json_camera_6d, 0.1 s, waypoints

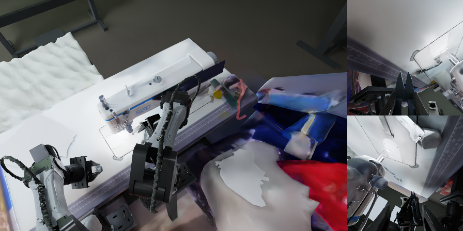R -110 77 808, -70 37 61, 44 90 -5, 45. L -273 191 793, 39 8 92, -15 -98 15, 24. Camera 862, -2 -54 -84
{"right": {"position": [-0.110, 0.077, 0.808], "rotation": [0.564, -0.236, 0.792, 0.439, 0.897, -0.045], "gripper": 0.045}, "left": {"position": [-0.273, 0.191, 0.793], "rotation": [-0.910, 0.192, 0.368, -0.147, -0.978, 0.146], "gripper": 0.024}}

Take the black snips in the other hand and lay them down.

{"right": {"position": [-0.092, 0.080, 0.815], "rotation": [0.575, -0.315, 0.755, 0.496, 0.868, -0.016], "gripper": 0.045}, "left": {"position": [-0.287, 0.190, 0.797], "rotation": [-0.952, 0.102, 0.288, -0.064, -0.988, 0.138], "gripper": 0.018}}
